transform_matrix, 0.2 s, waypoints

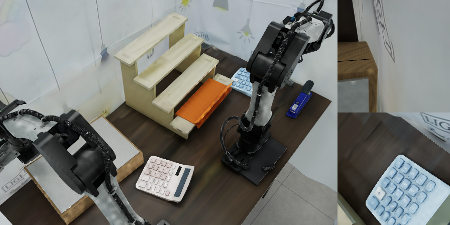R 118 -501 163, 63 -17 -75, -63 -68 -37, 26. L 438 281 97, 33 1 -94, 94 4 33, 25. Camera -199 353 881, 43 -46 -77, -73 -68 0
right matrix: 0.449 -0.629 0.635 0.118 -0.710 -0.682 -0.173 -0.501 0.542 -0.373 -0.753 0.163; gripper: 0.026
left matrix: -0.041 0.943 0.329 0.438 0.999 0.040 0.010 0.281 -0.004 0.329 -0.944 0.097; gripper: 0.025

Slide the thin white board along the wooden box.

right matrix: 0.449 -0.629 0.635 0.118 -0.710 -0.683 -0.173 -0.501 0.542 -0.373 -0.753 0.163; gripper: 0.028
left matrix: -0.046 0.949 0.311 0.432 0.999 0.044 0.015 0.283 0.000 0.311 -0.950 0.093; gripper: 0.026
